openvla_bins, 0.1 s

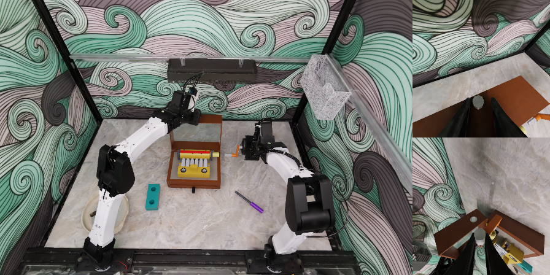R 161 44 952, -31 0 95, -3 100 -2, 15. L -47 -107 973, 36 -19 91, 92 26 -31, 38. Camera 900, 1 -66 -75

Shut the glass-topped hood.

128 128 128 128 128 128 0 128 128 128 128 128 128 102
